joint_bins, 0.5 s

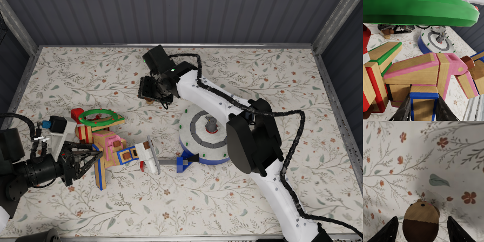R joints 38 148 130 -40 -7 43, 481 94 39, 35 43 -83, 3 -89 -45, 64. L joints 11 50 28 -28 57 19, 227 205 155, 50 -76 -42, -65 -65 40, 31. Camera 3 4 709, 49 -2 -87, -1 -100 2

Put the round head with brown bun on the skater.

128 128 128 128 128 128 178 128 128 128 128 128 128 0
